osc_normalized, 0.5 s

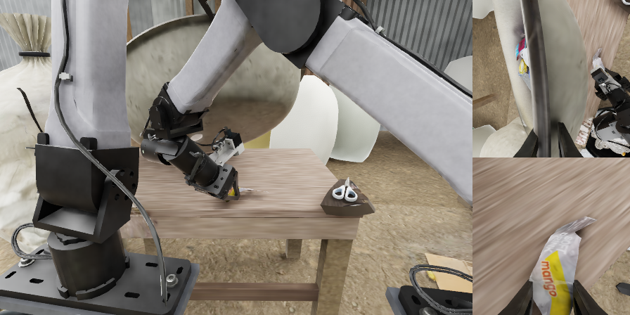R 311 120 26, 55 -39 -74, -51 -86 7, 37. L 379 149 386, 41 -10 -91, -88 -29 -37, 17. Camera -181 24 299, 93 15 -35, 16 -99 0

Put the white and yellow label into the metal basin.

[0.004, 0.005, 0.007, 0.006, -0.007, -0.003, 0.27, 0.000, 0.000, 0.000, 0.000, 0.000, 0.000, 0.98]
